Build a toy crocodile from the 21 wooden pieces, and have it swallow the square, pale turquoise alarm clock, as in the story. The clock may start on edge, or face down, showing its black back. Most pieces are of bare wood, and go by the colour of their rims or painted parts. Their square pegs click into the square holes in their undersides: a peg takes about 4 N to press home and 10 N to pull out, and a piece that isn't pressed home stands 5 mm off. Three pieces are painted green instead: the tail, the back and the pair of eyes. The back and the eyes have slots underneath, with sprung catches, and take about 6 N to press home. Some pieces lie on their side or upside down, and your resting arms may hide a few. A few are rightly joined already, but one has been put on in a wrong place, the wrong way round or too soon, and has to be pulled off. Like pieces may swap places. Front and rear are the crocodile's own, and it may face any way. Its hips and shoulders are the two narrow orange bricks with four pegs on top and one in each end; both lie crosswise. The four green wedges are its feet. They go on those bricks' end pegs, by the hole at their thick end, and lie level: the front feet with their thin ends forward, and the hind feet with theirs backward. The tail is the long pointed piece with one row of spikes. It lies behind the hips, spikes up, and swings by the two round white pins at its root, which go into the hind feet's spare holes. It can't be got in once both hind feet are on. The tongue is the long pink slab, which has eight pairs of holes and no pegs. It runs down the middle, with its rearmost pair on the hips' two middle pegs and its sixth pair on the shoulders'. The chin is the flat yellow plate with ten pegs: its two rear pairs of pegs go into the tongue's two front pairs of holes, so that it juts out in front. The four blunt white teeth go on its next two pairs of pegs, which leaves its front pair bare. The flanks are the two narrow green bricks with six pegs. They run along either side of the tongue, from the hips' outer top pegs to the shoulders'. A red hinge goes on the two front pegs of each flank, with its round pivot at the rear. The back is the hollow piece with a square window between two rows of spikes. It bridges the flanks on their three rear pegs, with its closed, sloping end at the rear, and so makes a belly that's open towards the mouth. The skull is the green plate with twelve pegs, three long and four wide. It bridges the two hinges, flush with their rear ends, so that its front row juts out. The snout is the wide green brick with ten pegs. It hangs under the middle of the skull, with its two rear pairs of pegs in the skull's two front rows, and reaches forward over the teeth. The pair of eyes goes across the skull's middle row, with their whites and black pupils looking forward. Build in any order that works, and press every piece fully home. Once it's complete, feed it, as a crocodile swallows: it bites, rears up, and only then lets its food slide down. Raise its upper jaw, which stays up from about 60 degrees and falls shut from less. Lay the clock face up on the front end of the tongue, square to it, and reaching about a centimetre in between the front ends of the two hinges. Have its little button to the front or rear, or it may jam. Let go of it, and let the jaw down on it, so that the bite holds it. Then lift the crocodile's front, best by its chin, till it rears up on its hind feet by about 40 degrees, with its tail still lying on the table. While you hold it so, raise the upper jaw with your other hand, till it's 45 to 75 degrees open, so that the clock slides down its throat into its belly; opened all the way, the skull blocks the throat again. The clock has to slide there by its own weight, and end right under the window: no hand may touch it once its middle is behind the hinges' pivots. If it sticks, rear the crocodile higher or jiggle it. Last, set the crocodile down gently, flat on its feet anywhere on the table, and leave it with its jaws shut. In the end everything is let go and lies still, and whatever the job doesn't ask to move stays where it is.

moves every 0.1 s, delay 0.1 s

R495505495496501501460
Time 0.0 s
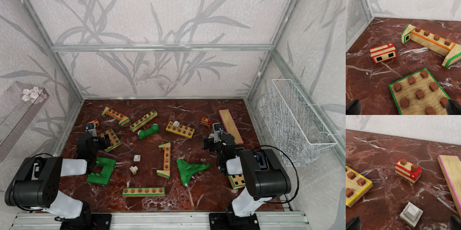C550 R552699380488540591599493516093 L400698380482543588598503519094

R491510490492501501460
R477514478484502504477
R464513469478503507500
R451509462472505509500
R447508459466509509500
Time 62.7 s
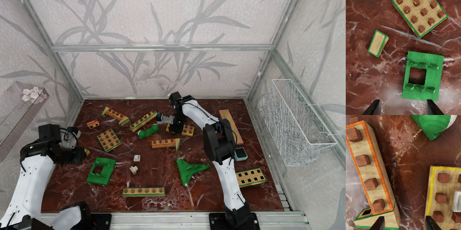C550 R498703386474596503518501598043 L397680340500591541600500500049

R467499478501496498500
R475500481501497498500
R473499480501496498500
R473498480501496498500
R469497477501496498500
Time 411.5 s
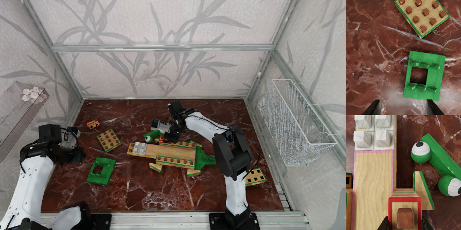C550 R488695370449586508516500599030 L396679339498591542600502501050

R500508500 L495502517501498500534
R500508500500500500520 L491506531500496500519
R500508500500500500520 L488505541501493500500
R501508499500500500518 L487502544502491500500
R507514498498501496500 L485500547503489501500
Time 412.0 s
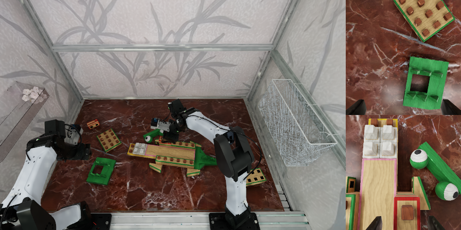C550 R486691371445583510515498599049 L395685346500593537600499502083

R512524495494502493500 L484501547502487501500
R515529495493502491500 L484502547501487500500
R517529493492502490500 L484504547500486500500
R518529491492502489500 L484505546499485500500
R518530490492502489500 L486505544499485500500
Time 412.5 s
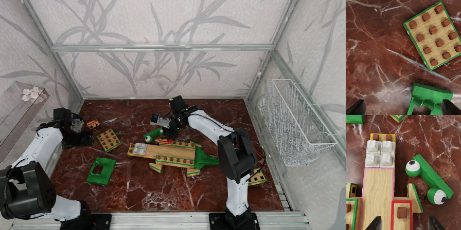C550 R485685372441580512514495599049 L392689363498594533599497514083

R519526490492502489500 L485506543499485501500
R521523492492502489500 L485507542498484501500
R521521493492502489500 L485507541498485501500
R530521490493506489500 L485508541497484501500
R539523486492510488500 L486510538496484501500
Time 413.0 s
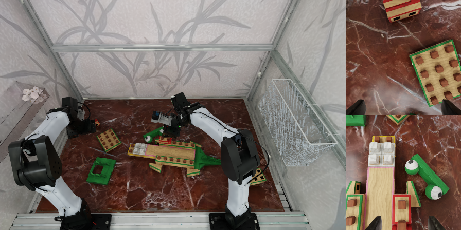C550 R487681372441580513516496599049 L388693379494595530596497528083

R544526483491512488500 L487510534495485500500
R547534482490515487500 L487511533495486500500
R547543483488517486500 L487511533495487500500
R548548483487519485500 L487511535496487501500
R539547488488516486500 L490509523496490501500
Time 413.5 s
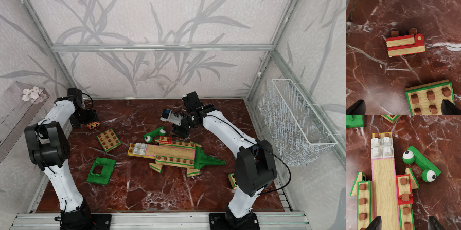C550 R499674367442579520527496596049 L383697399491596528590496543083

R540544489489518486500 L491516519495491501500
R543543487489520486500 L490522518494492501500
R544544486489520486500 L489524521495492502500
R549541485489523486500 L492520510495494502500
R552541485488526487500 L495512498495495502500
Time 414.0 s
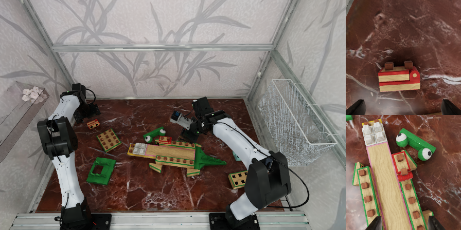C550 R510674363448581527544499590049 L380703411489596526586496550083

R556542483487528487500 L497503494496497502500
R557541482486530487500 L496500496497497502500
R556541481486530487500 L496499497498498502500
R556542479485530487500 L496499497498498502500
R557543477484531488500 L497501498498498502500
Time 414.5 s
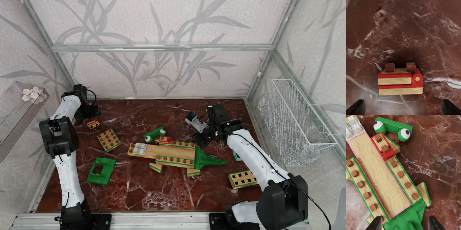C550 R525672358457581539568501573049 L380705411489596524585497552083

R557542477483531488500 L498502498
R557542476483531489500 L499503499
R557541475483530489500 L500505498
R559541473483530489500 L500504499
R559540472482530490500 L500502500
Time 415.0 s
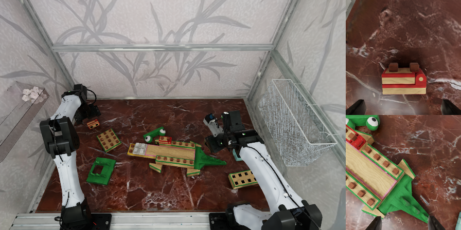C550 R541672352471583548589504546049 L379705410486597522584499554083

R559539473483529491500
R556539474483527492500
R547539476483521492500
R540539478483517492500
R534539479483513493500
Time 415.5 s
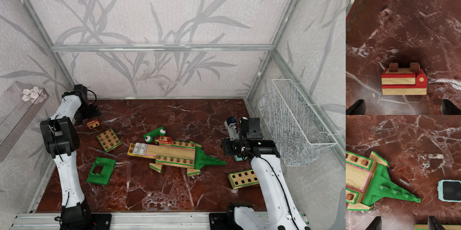C550 R558671347486583554598505518049 L379705410487597522584500554083

R532540479483512493500
R528539480483510493500
R524539482483508494500
R522539483483507494500
R521538483483506494500
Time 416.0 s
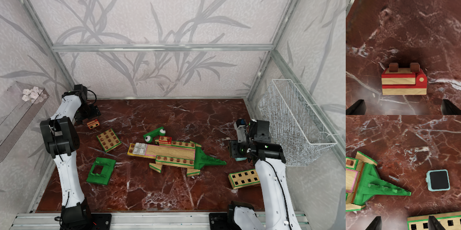C550 R565671344492583555600505506049 L379705410487597522584500554083

R519538483483505494500
R519537483483505495500
R518537483483505495500
R515537485483504495500
R511537486484502495500
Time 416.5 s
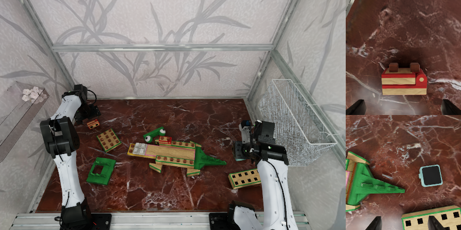C550 R569671343496584554600504501049 L379705410487597522584500554083

R510537487484502495500
R510536487484502495500
R510537487484502496500
R510537487484502496500
R510533488485502496500
R509521492489502496500
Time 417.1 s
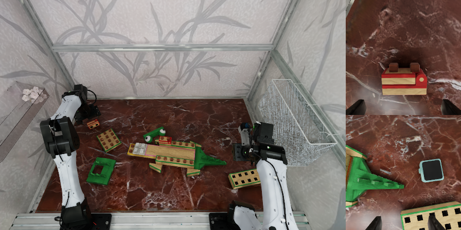C550 R570676341496588548600504501049 L379705410487597522584500554083

R507510495495502496500
R505503498498501497500
R502501499
hold
hold
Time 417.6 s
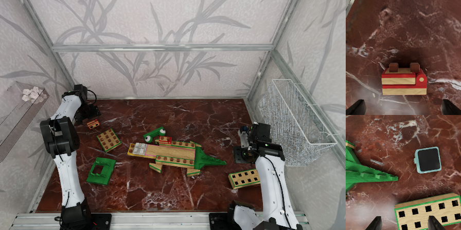C550 R572680339500591541600500499049 L379705410487597522584500554083

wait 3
L500504501
L501509501
L501517503
L501526503
L501525502
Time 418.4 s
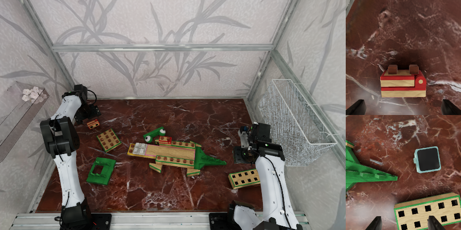C550 R572680339501591541600500499049 L379706411486596523584499554083

L501525501
L500522502
L500520503
L500516502
L500516501
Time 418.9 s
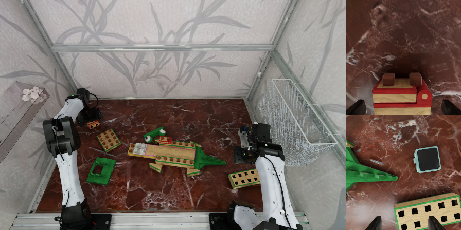C550 R572680339501591541600500499049 L379713412487596523584499553083

L500515500
L500516500
L500516499
L500515498
L500514498
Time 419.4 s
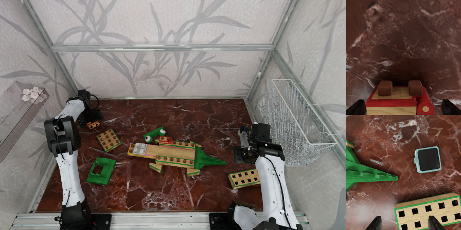C550 R572680339500591541600500499049 L379716413486596523584499553083

L500512498
L500511497
L501510497
L501509497
L501509497
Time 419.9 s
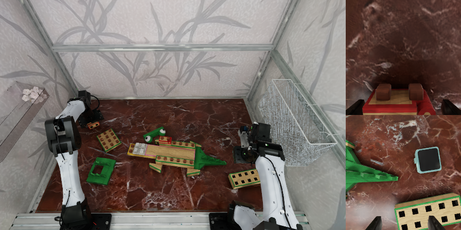C550 R572680339500591541600500499049 L379717413486596523584499553083

L501509497
L501507497498500499460
L500504498499500499460
L500501499500500499460
L500500499500500500460
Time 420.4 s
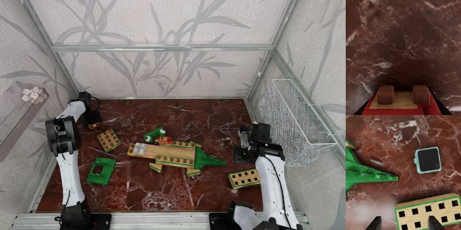C550 R572680339500591541600500499049 L379719412487597522585499553063

L499500499500500500460
L499500499500500500460
R495499502 L500498498499500500490
R490497505501499500500 L500495497
R474493512501496501500 L500485500500500500490
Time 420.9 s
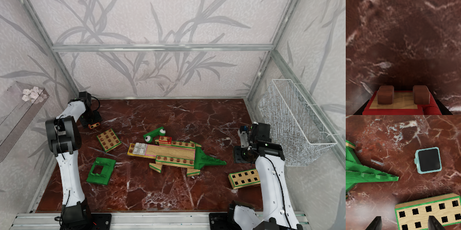C550 R571680339499591542600500500049 L379719412487597522585499553063

R463490517502495502500 L500475504502500500490
R449486523503493504500 L521463502510508499490
R443484526503492505500 L541453501519515499490
R440482529504491506500 L563445494526525499490
R439481531504490507500 L576435498533531499490
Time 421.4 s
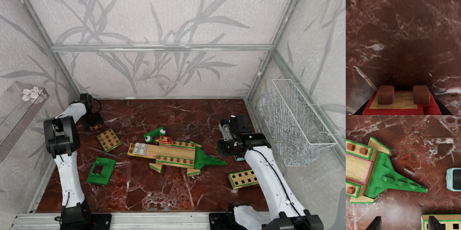C550 R553676345488590541599505516049 L382719409489597523586498550063

R438481531504489508500 L574432508539535499490
R437481531503487508500 L569434510541536500490
R434481530502486509500 L564439508541536500490
R433481528501485509500 L563441506541536501490
R433482527501484509500 L563440505542536501490
